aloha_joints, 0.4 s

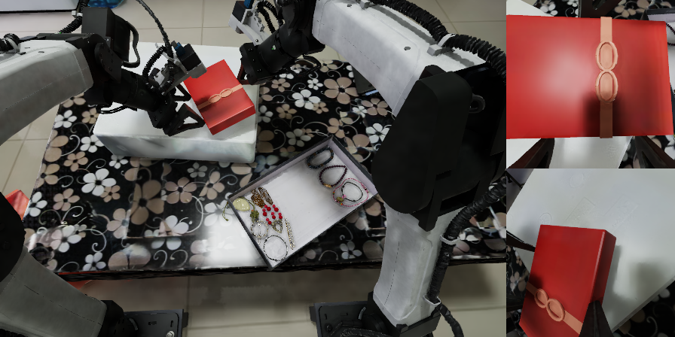R joints 17 123 114 -54 -30 -9, 467 2 172, 22 59 -77, 60 -71 -37, 0. L joints -3 106 81 -43 39 54, 413 108 143, 27 -63 -72, -91 -42 3, 77. Camera 52 0 566, 46 -3 -89, -4 -100 2
[-0.044, 1.849, 1.415, -0.749, 0.675, 0.942, 0.82, 0.300, 2.153, 1.992, -0.946, -0.521, -0.158, 0.00]

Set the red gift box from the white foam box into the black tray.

[-0.233, 1.690, 1.351, -0.748, 0.551, 0.753, 0.81, 0.206, 1.945, 1.669, -0.900, -0.706, -0.239, 0.00]
